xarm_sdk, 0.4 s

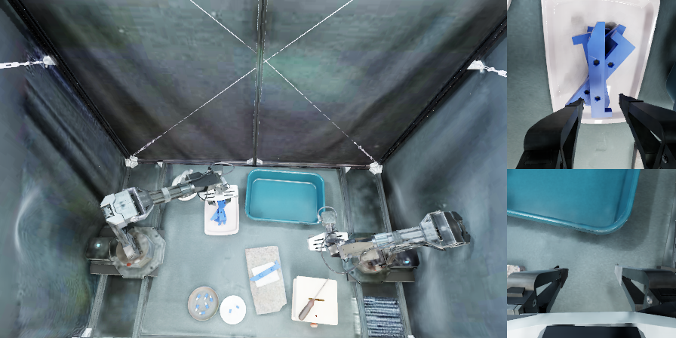R 60 -261 101, 42 14 -90, 18 -98 -7, 61. L 194 141 99, -1 0 -100, 16 -99 0, 35. Camera -219 19 1258, 45 -1 -89, 2 -100 2
right.set_servo_cartesian([60.0, -260.6, 100.7, -175.6, -25.8, 8.3])
right.set_gripper_position(850)
left.set_servo_cartesian([194.3, 140.8, 98.6, 180.0, 0.7, 9.2])
left.set_gripper_position(489)

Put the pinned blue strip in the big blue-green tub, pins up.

right.set_servo_cartesian([7.1, -174.0, 105.7, -170.6, -12.3, -20.6])
left.set_servo_cartesian([194.3, 141.0, 98.6, 179.9, 0.6, 9.2])
left.set_gripper_position(474)
